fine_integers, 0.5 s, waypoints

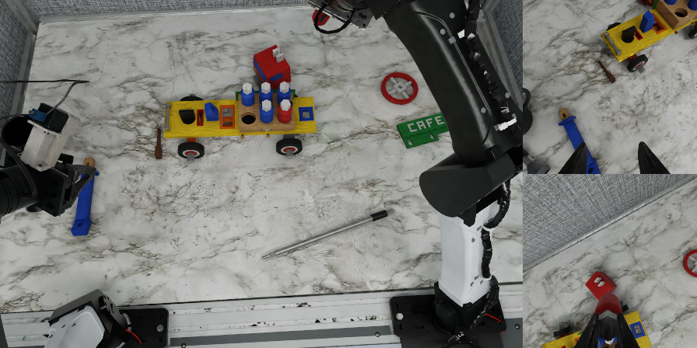R 470 -107 313, 67 -2 -75, -36 -88 -30, 16. L 239 312 212, 57 -34 -75, -51 -86 0, 43. Camera -24 27 790, 38 -1 -93, -5 -100 -1
47004,-10693,31298,-27158,6876,-10437,1623,23936,31249,21179,26774,-7284,10122,4257

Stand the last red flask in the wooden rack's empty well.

41996,-5943,35059,-26562,5557,-10772,0,23932,31247,21167,26799,-7279,10099,4260
